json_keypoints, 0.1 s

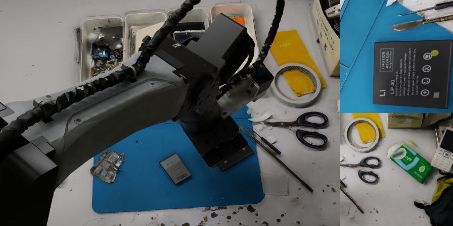R 272 -277 322, 48 0 -87, 0 -100 0, 93. L 302 -29 75, 17 -20 -96, -85 -53 -4, 88. Camera -4 5 704, 48 4 -88, 1 -100 -4
{"right": {"points": [213.9, -277.0, 426.8, 272.0, -220.5, 321.7, 272.1, -333.6, 321.9]}, "left": {"points": [281.8, -4.4, 190.5, 256.5, -57.9, 72.9, 348.1, -0.2, 76.9]}}

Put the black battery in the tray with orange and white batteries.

{"right": {"points": [213.8, -276.9, 426.9, 271.9, -220.4, 321.9, 272.0, -333.6, 322.0]}, "left": {"points": [274.1, -4.7, 180.1, 242.1, -57.0, 63.6, 335.3, -1.5, 63.5]}}
